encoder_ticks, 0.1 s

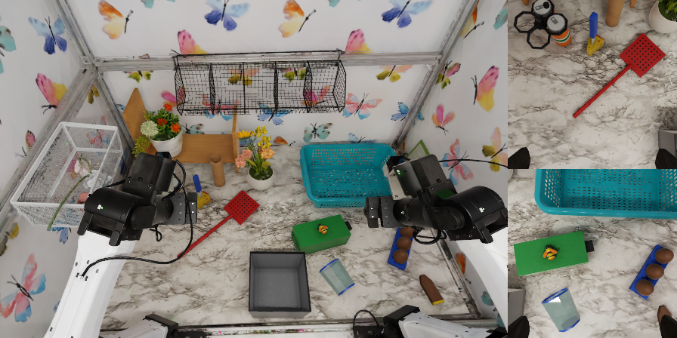R joints 25 65 91 -84 13 17, 222 -254 308, 55 0 -84, 2 -100 1, 92. L joints -20 68 96 -84 -10 -16, 235 252 326, 57 0 -82, -1 -100 0, 92. Camera -132 63 886, 65 -1 -76, -2 -100 -1
2330,2785,3079,1089,2194,2240,92,1822,2826,3140,1091,1936,1864,92

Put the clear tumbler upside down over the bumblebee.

2353,2730,2975,1143,2166,2219,92,1822,2826,3140,1091,1935,1864,92
